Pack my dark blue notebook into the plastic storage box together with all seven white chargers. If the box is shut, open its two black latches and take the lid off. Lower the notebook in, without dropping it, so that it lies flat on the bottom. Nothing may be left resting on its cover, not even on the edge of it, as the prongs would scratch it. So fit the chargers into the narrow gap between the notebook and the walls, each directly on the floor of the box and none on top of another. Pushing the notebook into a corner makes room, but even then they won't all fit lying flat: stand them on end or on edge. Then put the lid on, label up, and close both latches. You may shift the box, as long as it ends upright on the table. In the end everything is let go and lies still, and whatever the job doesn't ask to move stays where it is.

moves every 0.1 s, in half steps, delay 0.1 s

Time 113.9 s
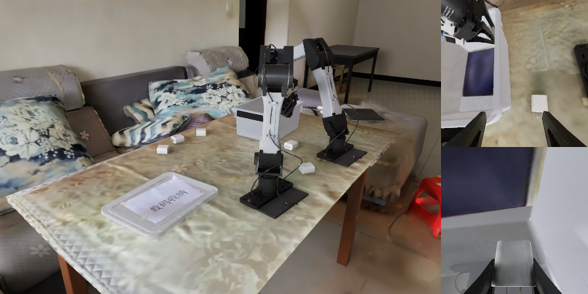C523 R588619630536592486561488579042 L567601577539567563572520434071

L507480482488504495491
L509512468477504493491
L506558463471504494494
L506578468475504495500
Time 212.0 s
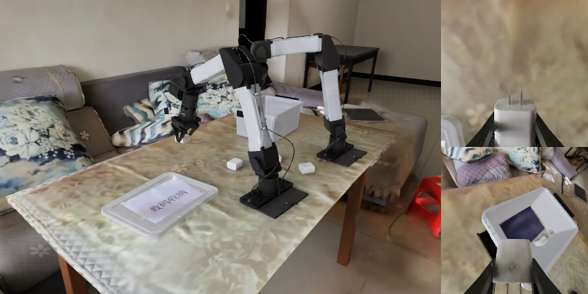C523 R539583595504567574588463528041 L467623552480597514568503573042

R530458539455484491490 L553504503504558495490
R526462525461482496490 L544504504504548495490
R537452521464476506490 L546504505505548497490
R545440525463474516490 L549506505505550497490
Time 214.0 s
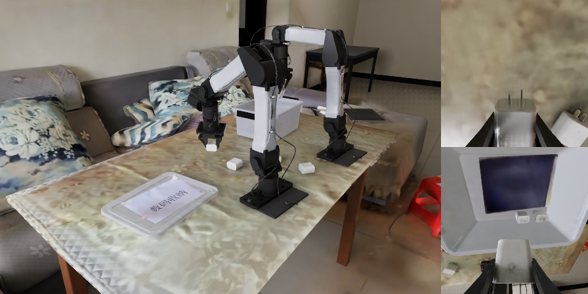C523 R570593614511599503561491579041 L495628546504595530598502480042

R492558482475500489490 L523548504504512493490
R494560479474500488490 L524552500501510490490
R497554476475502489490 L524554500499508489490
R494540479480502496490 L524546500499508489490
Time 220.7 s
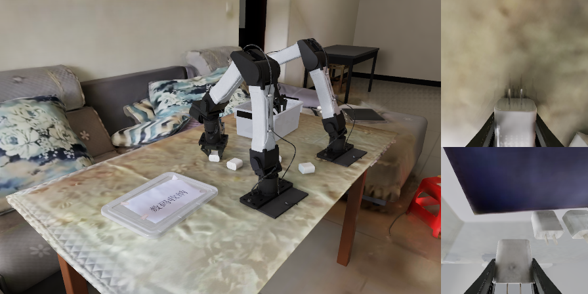C523 R572619609534591475560500580042 L498639546509595531597500475050

R504518495 L500498500500500500515
R507524495 L497494503
R509526492 L494474508503500503500
R509526492 L490452512506500505500
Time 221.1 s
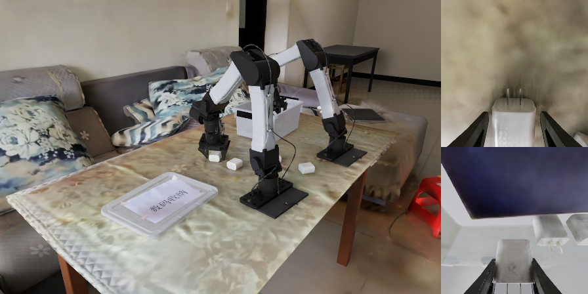C523 R572624608534591475561500580042 L498639546509595531597499475065

R508526494 L488432514506500505500
R508524494 L484416518509500508500
R505514497 L479422524512500510500
R504512498 L481434523512500510500
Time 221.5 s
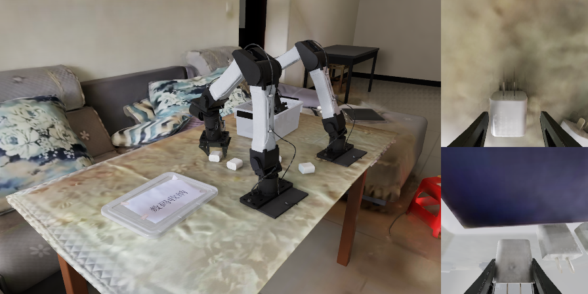C523 R573629607533591475561500580042 L499633545510595529597497475065

R504516498 L486448517509500508500
R504520501 L488454514509500508500
R505520504 L486456517511500509500
R505520507 L486458517511500509500
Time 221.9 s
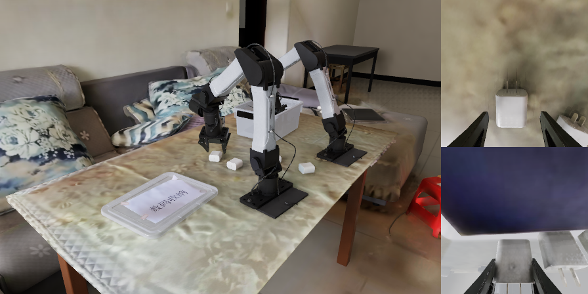C523 R573632608533591475560500580042 L499631545510595529597497475065

R505518507 L487462515509500508500
R505512507 L487462515509500508500
R505508504 L487462515509500508500
R503506505 L487462515509500508500
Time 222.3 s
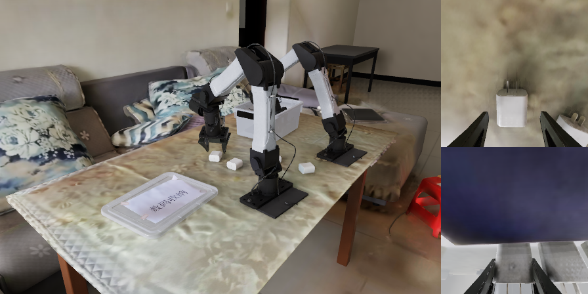C523 R573634608533591475560500580042 L499631545510595529597497475065

R505506504 L487462515509500508500
R505506504 L488468514509500508500
R506506502 L496486505503500503500
R506504502 L503504497
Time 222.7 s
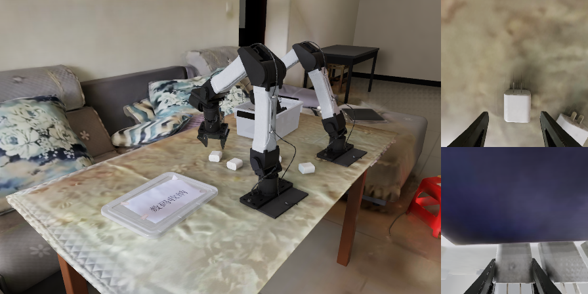C523 R573634608533591475560500580042 L497627547507594533597502475065

R506504502 L505512494495500496500
R506506502 L506512492
R505506504 L505512494
R507504504 L505512494
R507504504 L505512494
R506506502 L505512494
R506506502 L505512494
R506504502 L505512494
R506504502 L505512494
R506504502 L505512494
R506506502 L505512494
R506506502 L505512494
R506504502 L505510494
R506504502 L504508495
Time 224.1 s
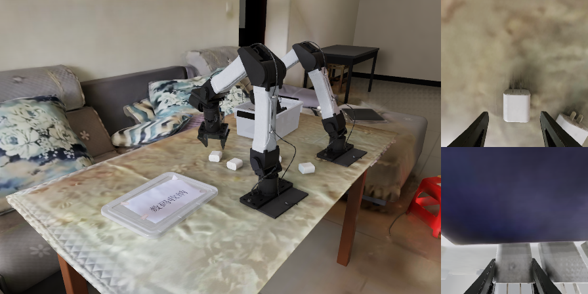C523 R573634608533591474560501580042 L498628547508594532597500475065

R506504502 L503504497
R506504502 L501504498
R506504502
R504504501
R504504501
R504504501
R504504501500500497514 L514492502498504499500
R504504501500500497510 L529480506497508500500
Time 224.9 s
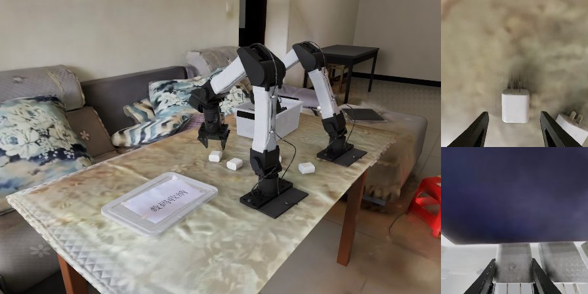C523 R573634608533591474560501580045 L498628546509595531597499474065

R504504501501500498506 L551470517496516502500
R499496504 L563460528499520504500
R496492505 L564448533501522508500
R496490505 L531448532505512512500
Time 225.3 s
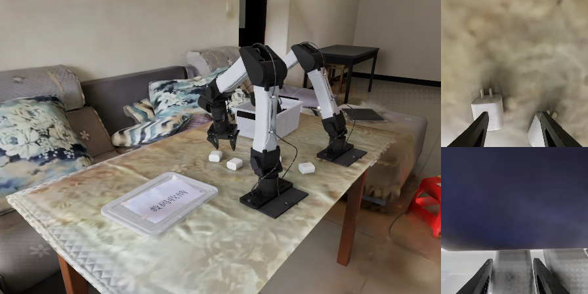C523 R574636608534590473561501579052 L512628546518596522592491463065

R494486508 L532450530507512514507
R491480511505498504500 L543456524505516512507
R487476512506498505500 L563454525502522513500
R485476514506498505500 L540456524505514512500
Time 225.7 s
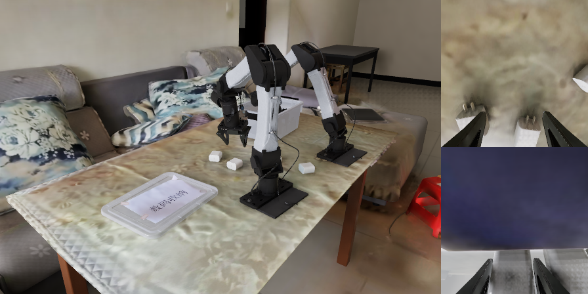C523 R574636608534590473561501579052 L522625548519597517588491453071

R484466515506498505500 L540458521505514512500
R482458518508498506500 L551458514505516512500
R479454519509500508500 L568458513505522512500
R480460517510500506500 L544460516508514512500
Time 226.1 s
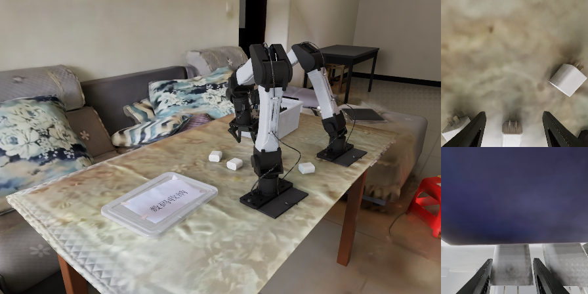C523 R574633608534590472561502580052 L533623547519598511581490442071

R480452517511500509500 L542460512508514512500
R479444519512500510500 L551460504508518512500
R476436519514500512500 L568460500508524512500
R476440519514500512500 L544462506509516511500
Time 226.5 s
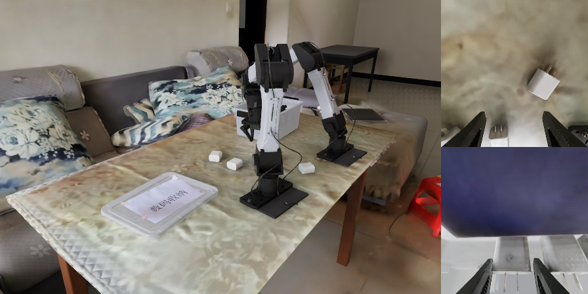C523 R574630609534590472561502580052 L544622545518598506573491432071

R476428519518500516500 L544464501509516511500
R473416519523500519500 L549466495508518512500
R469402521525500524500 L566464488508524512500
R473416519522500521500 L544466498511516509500
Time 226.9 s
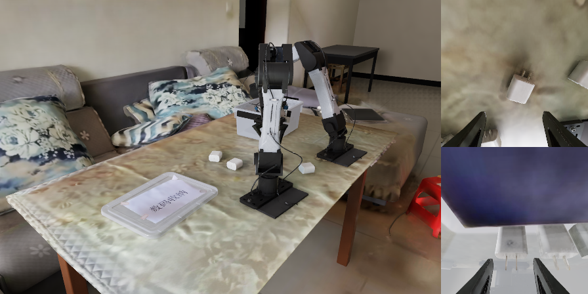C523 R572624610531592475561501580052 L554621541515599500564490423071

R474416518522500521500 L542468494511516509500
R476412513522500521500 L547468485512520510500
R471400515525500524500 L559468474511526512500
R470388517528500526500 L555474466511526512500
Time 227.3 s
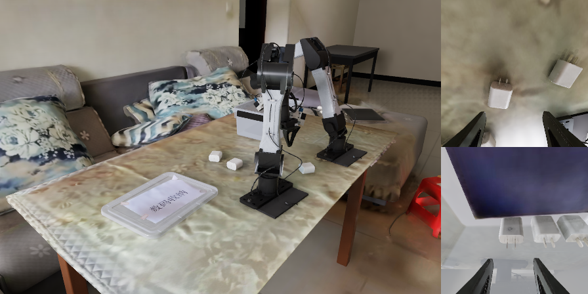C523 R570616612526595480561500580052 L564619535511599496552491415071

R473386514528500529500 L551480459508526512500
R474390509526500528500 L544484458508524512500
R467386501528498532500 L540492453508524512500
R460382497529494537500 L536498449511526512500
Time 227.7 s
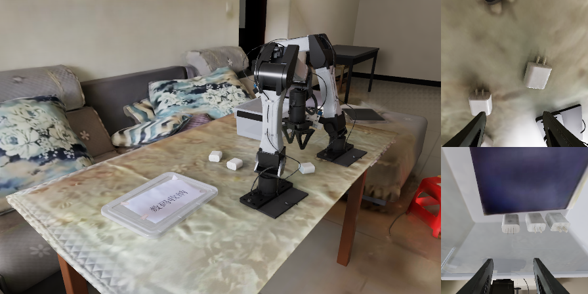C523 R567604615516598490560498580052 L574619526505600495537493407071

R462392492525494535500 L525500455509522511500
R447404481518488534500 L513504472509514508500
R428416473511482536500 L506510484509508508500
R422428468507480535500 L503512487510506506500
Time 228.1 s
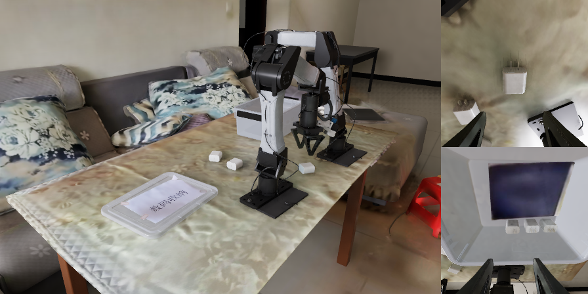C523 R560594615504600500557498582052 L578621518499600493525494403071

R417440461501476533500 L503514497510504503500
R413454454497474529500 L500514506510500501500
R407464449494472529500 L497516510510500501500
R409476441492470530521 L498520509509500502500
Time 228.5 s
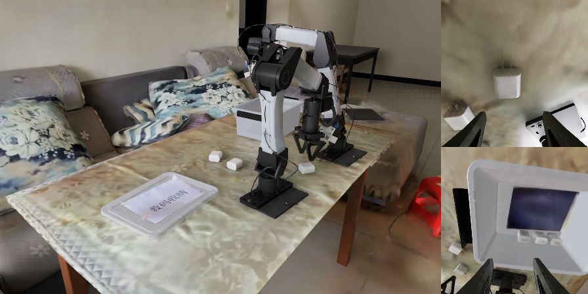C523 R549589610492600499546505588052 L578625516498600494524495403071

R409480438494468535521 L498520509506500502500
R426478442495472530510 L498518509506500502500
R434482433495472530500 L498514509506500502500
R435486429496470533500 L497508510506500502500
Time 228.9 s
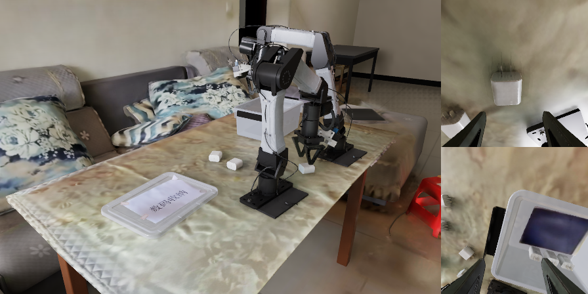C523 R535590604479598496533511594072 L578628516498600494524495403071

R451480432495474530500 L498504512507500504500
R454468424497472534500 L498502512509500502500
R451458419499470541500 L498502512509500502500
R461456425499474536500 L499500510507500501500
